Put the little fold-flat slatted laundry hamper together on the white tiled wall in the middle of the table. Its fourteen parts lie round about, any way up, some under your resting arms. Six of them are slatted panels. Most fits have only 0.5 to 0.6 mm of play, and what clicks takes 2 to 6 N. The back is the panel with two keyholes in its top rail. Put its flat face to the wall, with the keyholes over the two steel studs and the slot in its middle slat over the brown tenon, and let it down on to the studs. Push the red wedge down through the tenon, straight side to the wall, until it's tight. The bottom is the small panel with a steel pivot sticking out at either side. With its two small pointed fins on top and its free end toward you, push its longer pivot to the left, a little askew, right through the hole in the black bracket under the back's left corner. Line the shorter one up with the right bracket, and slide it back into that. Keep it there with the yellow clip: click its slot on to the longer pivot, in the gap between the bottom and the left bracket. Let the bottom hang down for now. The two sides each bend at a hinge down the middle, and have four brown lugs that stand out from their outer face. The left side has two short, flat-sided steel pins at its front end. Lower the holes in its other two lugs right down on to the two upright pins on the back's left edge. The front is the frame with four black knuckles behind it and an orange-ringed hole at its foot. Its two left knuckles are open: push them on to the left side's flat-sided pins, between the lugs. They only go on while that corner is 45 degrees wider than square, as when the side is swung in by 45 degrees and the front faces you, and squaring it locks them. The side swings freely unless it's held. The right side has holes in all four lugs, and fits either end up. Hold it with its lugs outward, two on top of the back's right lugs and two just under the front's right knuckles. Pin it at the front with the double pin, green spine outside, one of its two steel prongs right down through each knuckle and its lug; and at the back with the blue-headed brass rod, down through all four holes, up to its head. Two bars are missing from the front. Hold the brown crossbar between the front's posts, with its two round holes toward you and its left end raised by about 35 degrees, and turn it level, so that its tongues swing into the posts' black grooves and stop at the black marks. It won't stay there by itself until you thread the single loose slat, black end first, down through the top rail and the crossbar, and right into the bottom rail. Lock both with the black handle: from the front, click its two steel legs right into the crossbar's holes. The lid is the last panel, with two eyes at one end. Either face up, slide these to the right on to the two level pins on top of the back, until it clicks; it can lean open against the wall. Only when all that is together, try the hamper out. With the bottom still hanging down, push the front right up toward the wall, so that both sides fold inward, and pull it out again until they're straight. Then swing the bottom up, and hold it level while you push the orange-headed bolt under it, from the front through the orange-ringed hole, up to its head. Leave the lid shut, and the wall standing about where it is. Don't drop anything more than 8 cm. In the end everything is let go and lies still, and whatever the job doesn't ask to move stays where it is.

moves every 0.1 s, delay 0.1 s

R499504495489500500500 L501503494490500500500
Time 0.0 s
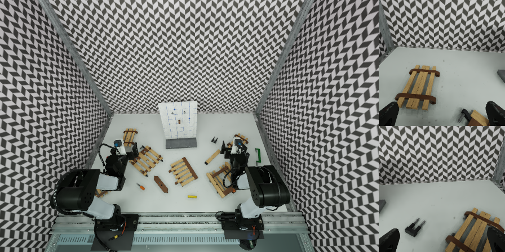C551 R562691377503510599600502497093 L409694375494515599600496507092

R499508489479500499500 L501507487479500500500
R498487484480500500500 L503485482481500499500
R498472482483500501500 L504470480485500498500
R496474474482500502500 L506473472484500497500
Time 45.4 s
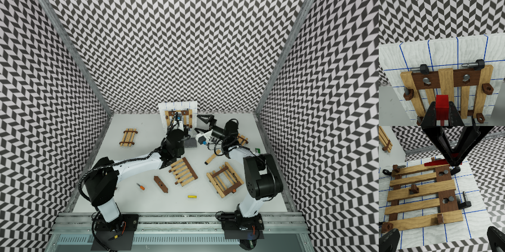C551 R508660386413494549510401504093 L486655389492506600599509508011

R503517503516500494500 L496492531507498491490
R502518503509500496500 L496488527507499491490
R503514502504500497500 L500483517507501491490
R503510502 L502479509507502491490
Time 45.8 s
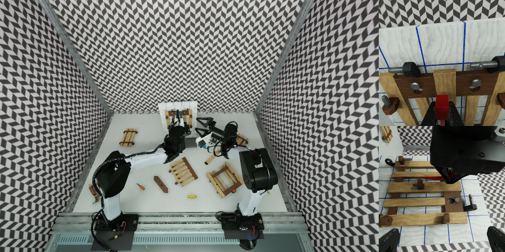C551 R508664387412491547505400492093 L484660397489506599599508510011

R503508501 L503476504507502492490
R503508501 L502476503506501492490
R503508501 L502477503506501492490
R503508501 L501477503506500492490
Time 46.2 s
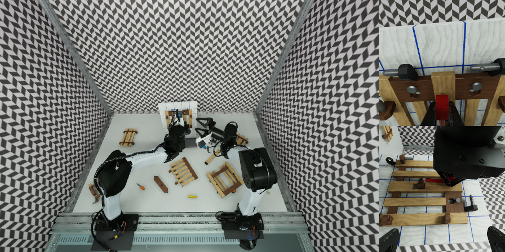C551 R508664387412491547505401490093 L484659397490505599599507509011

R503508501 L501480503505500493490
R501507501 L500488502503500496490
R500504500 L499494501
hold
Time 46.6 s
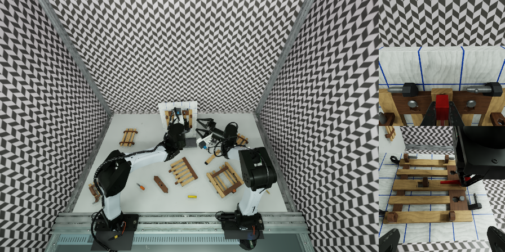C551 R509666387412492547504400491093 L485654398491501600600500509011

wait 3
L500504501
L501507501
L501510502
L501513502
L501517502
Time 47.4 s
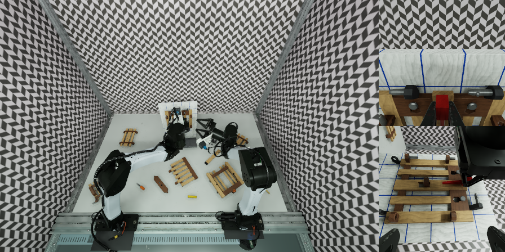C551 R509666387412492547504400491093 L485653399491500600600499509011

L501520501
L501520500
L500519500
L500518500
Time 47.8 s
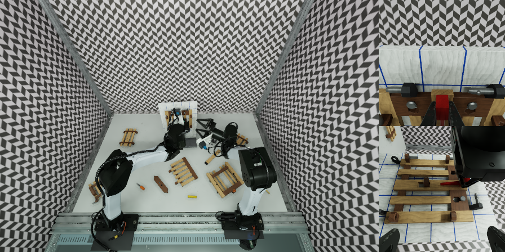C551 R509666387412492547504400491093 L485655399491499600600498509011

L500516500
L500517500498500502490
L500517500498500502490
L500517500498500503490
